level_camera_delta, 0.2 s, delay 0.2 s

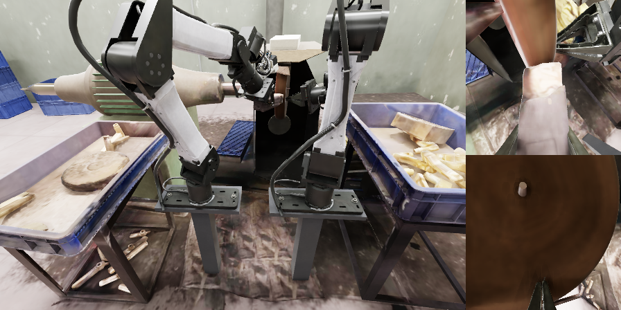R 189 263 772, -77 24 59, 22 97 -11, 0. L 95 244 700, 48 73 49, 73 -1 -69, 41. Camera 762, -3 54 84, 100 6 0

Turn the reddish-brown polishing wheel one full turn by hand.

R460547527522484480500 L505485504505501496459
